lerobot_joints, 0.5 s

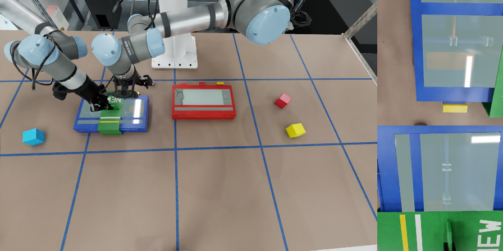R joints 40 -79 104 -64 122 158, 421 -291 88, 0 24 -97, -100 2 0, 4. L joints -22 -165 -57 -85 -123 -70, 319 -175 96, -32 1 -95, -3 -100 -1, 88. Camera 803 7 704, -41 7 -91, 5 100 5
{"right_j1.pos": 40.4, "right_j2.pos": -79.3, "right_j3.pos": 104.1, "right_j4.pos": -63.8, "right_j5.pos": 122.1, "right_j6.pos": 157.6, "right_grip.pos": 5, "left_j1.pos": -22.3, "left_j2.pos": -165.4, "left_j3.pos": -56.8, "left_j4.pos": -85.0, "left_j5.pos": -122.6, "left_j6.pos": -69.8, "left_grip.pos": 100}

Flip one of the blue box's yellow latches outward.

{"right_j1.pos": 40.4, "right_j2.pos": -79.3, "right_j3.pos": 104.1, "right_j4.pos": -63.8, "right_j5.pos": 122.1, "right_j6.pos": 157.6, "right_grip.pos": 0, "left_j1.pos": -22.6, "left_j2.pos": -167.5, "left_j3.pos": -53.5, "left_j4.pos": -86.3, "left_j5.pos": -123.6, "left_j6.pos": -69.4, "left_grip.pos": 100}
